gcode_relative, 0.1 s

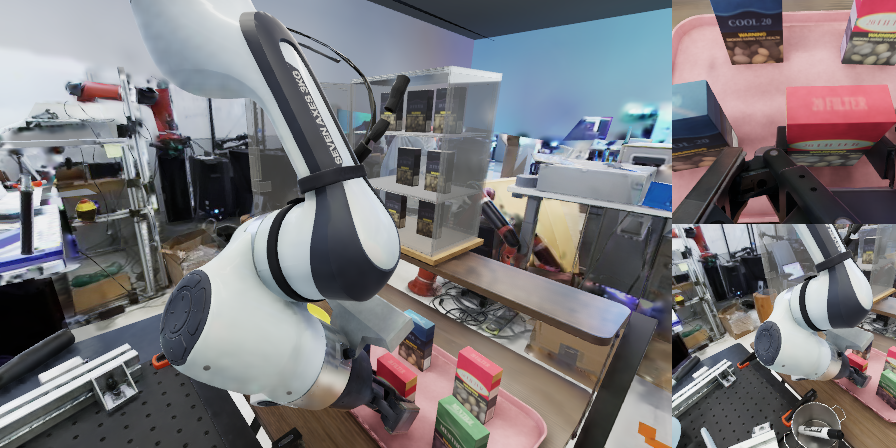R 514 -130 47, 73 -2 -69, -4 -100 -1, 58. Camera 230 -364 427, 58 75 -32, 79 -61 0

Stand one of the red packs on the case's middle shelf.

G91 G1 X-0.4 Y-0.1 Z5.3 A0.0 B0.0 C0.0 S58.0
